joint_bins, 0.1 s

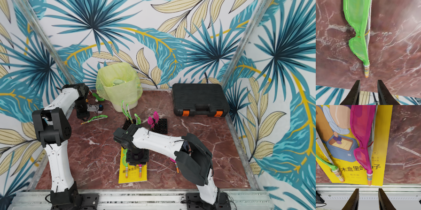R joints 61 115 92 -72 -9 59, 151 19 80, -22 -1 -98, 2 -100 1, 30. L joints 7 135 118 -76 -11 76, 440 388 55, -9 18 -98, -93 -36 2, 30. Camera -33 -62 793, 62 -2 -79, -1 -100 1

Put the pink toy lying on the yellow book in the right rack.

128 128 126 129 128 128 85 128 129 128 129 128 128 85
